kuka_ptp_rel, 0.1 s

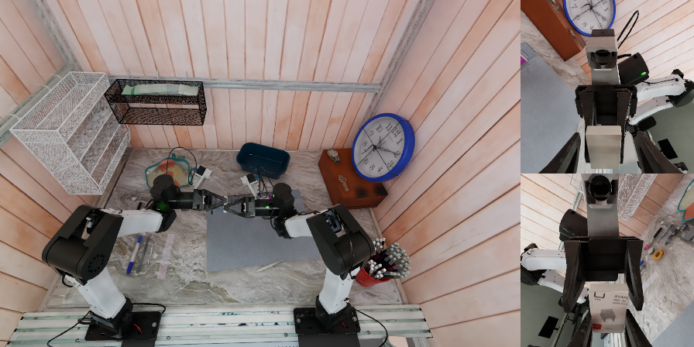R joints 26 104 43 60 -64 60, 299 6 194, 1 100 -1, 48 -1 -88, 29. L joints -20 102 46 56 70 -60, 316 21 208, 0 -100 -1, -49 -1 87, 54. Camera -105 -59 853, 64 -5 -77, -3 -100 4

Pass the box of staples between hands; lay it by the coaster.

R: GRIP(21.7)
L: PTP_REL {A1 0.06, A2 0.07, A3 -0.05, A4 0.11, A5 0.09, A6 0.00}
L: GRIP(53.5)
